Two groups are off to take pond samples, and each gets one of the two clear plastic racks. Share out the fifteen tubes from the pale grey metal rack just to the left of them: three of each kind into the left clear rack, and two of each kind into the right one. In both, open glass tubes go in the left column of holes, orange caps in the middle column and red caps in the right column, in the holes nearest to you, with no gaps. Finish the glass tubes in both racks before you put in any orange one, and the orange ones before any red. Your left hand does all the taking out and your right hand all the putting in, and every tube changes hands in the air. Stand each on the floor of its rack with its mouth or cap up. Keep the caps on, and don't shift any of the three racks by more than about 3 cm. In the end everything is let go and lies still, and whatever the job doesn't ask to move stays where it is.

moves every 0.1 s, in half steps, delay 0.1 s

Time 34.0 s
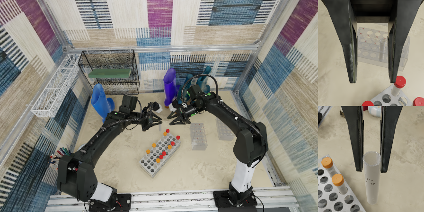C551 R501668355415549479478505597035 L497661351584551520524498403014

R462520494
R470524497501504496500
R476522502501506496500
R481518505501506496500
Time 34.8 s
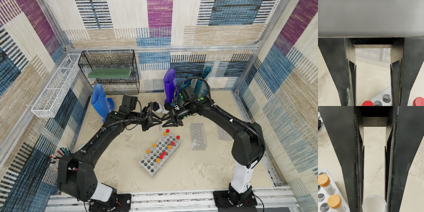C551 R492669352415547478477505597035 L497661351583551520525498403014

R487518500502504494500
R493520502502504494500
R499520504502504494500
R504520505502504494500
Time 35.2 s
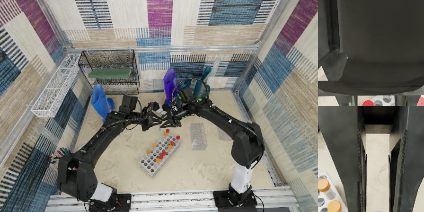C551 R490669351415547477477505597035 L497661351583551521525498403014

R504520505501504496500
R504520505501504496500
R504518505501504496500
R502512507502504497493
R501506506502502497493
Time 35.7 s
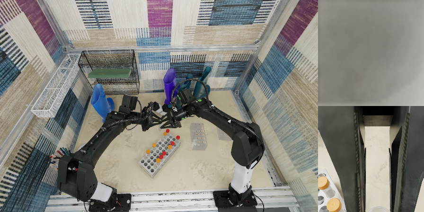C551 R490671351415548478478506597033 L497661351583551521525498403014

R500504503501502498478
R502500501501500498481
R500500500500500500490
hold
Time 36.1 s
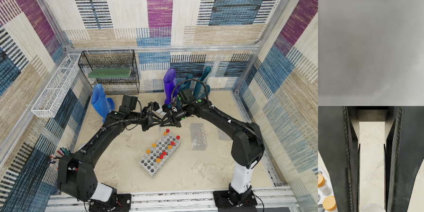C551 R491672352416549479479505598014 L497661351583551520525498403014

hold
hold
R501500498500500500506 L500500500500500500515
L500500500500500500515
R506500499 L488494496499500502510
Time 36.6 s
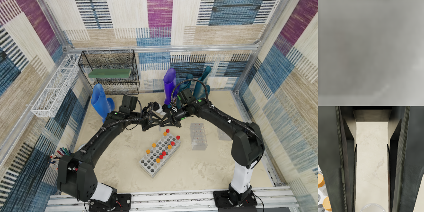C551 R491672352416549479479505598014 L497661351583551520525498403024

R508500499 L477490490
R522498504500504500500 L462486487
R534494508502510501500 L456482482501496498500
R559490505503524502500 L457494467501492498500
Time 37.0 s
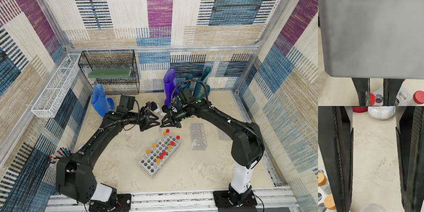C551 R491674352416550479479507598014 L493660351582552523527498404029

R579476505508538503500 L462510451500488497500
R586466505511546506500 L465530441497484498500
R582460512517550508500 L464536442500478497500
R557468518514540508500 L471526465501480498500
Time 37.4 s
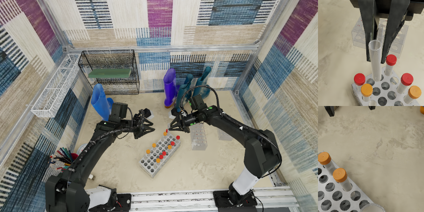C551 R504676349415551492496510599014 L486663342581552527533498406029

R558486519511540506500 L471526468501476498500
R563494520511542506500 L470528470501474498500
R558498516510538503500 L473530472498478499500
R561492516512540504500 L470530467500476500507
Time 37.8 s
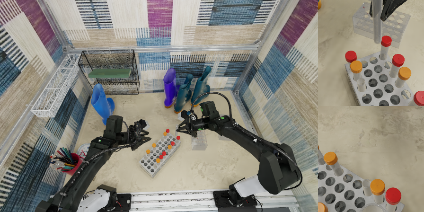C551 R514679349415552509516509598014 L481669333578552536543498410029

R565492517512542504500 L468530466500474500507
R559496515510538503500 L471532468497478500500
R564494516510540503500 L471532465497476500500
R568494516513542502500 L469540461494476501500
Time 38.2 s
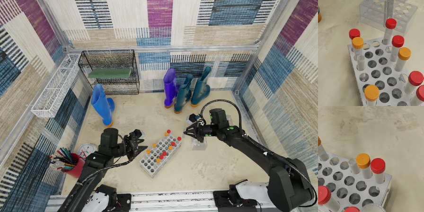C551 R524682348418552524534509594014 L477673327573550546553500415035

R562496514512538504500 L472544464492478501500
R562496514512538501500 L473538459493478502500
R558492516513536502500 L475534463492480504500
R561494516512536501500 L473544462489480504500
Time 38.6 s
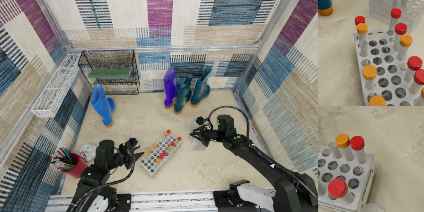C551 R533685348424553539550508586014 L472676320569548555562502421035

R546490515512528501500 L478538476488484503500
R538488516512524501500 L482534481488486503500
R532488514512520501500 L486528485490490503500
R533490513510520503500 L488522483493492502500
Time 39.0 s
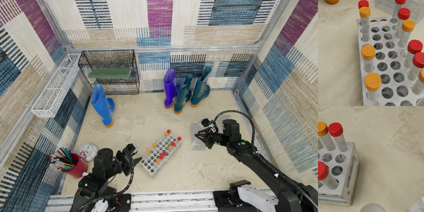C551 R540688348430553548560508579014 L469680316564549559567500426035

R530486513513518502500 L488518486493492502500
R528484513513516502500 L491518488493492502500
R523484513512514501500 L491518488493494502500
R518480513512512501500 L494516491495496504500
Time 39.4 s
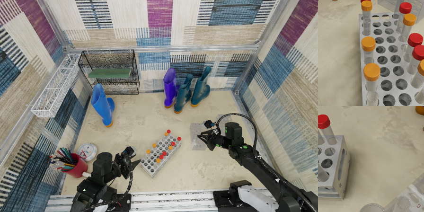C551 R544689347434553553566508575014 L468682314563549560569500428035

R518484513512510501500 L493514492496496502500
R519486512512510501500 L496512489
R516486512512508501500 L497510490
R512480511512506501500 L498508493
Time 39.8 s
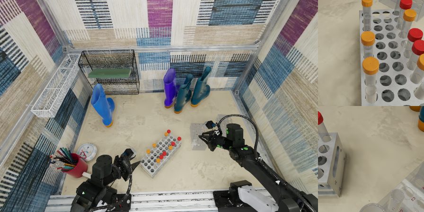C551 R546691347436553555568508573014 L468683313562549561570500429035

R508476513513506502500 L497508498
R508476513513506502500 L497506500
R508478513512506501500 L498506499
R508478513512504501500 L498504499
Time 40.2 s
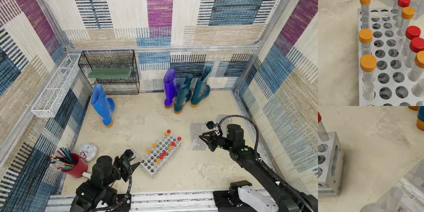C551 R546691347436553556569508572014 L468683312562550561570500429035

R506480512510504500500 L500504500
R504486508507502500500
R501490506
R500494503
